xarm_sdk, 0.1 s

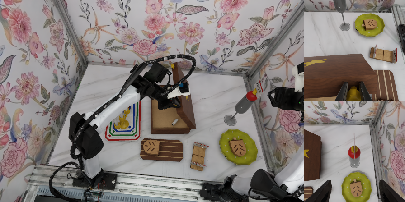R 284 -392 410, 72 -2 -70, -3 -100 0, 70. L 307 -48 262, 4 -76 -65, -100 -4 -1, 17. Camera -101 41 899, 54 4 -84, 9 -100 2
right.set_servo_cartesian([283.8, -392.3, 410.0, -180.0, -45.7, -1.5])
right.set_gripper_position(632)
left.set_servo_cartesian([306.9, -47.9, 261.8, -179.1, -49.5, -88.1])
left.set_gripper_position(158)

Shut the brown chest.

right.set_servo_cartesian([284.0, -391.7, 405.0, -178.6, -43.7, -1.9])
right.set_gripper_position(636)
left.set_servo_cartesian([298.9, -1.9, 231.7, -179.6, -41.0, -86.3])
left.set_gripper_position(122)
